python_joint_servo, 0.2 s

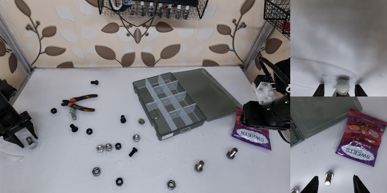R joints -8 74 58 -50 1 0, 296 -345 142, 40 -6 -91, -14 -99 0, 49. L joints 19 127 93 -78 9 -23, 319 392 17, -28 -27 -92, 69 -72 0, 41. Camera 10 -13 571, 68 -2 -74, -3 -100 0
right.servo_j([-0.131, 1.300, 1.020, -0.873, 0.011, 0.006])
right.gripper.move(0.049)
left.servo_j([0.330, 2.220, 1.624, -1.354, 0.162, -0.395])
left.gripper.move(0.041)

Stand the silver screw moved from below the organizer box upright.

left.servo_j([0.331, 2.217, 1.618, -1.343, 0.161, -0.384])
left.gripper.move(0.003)
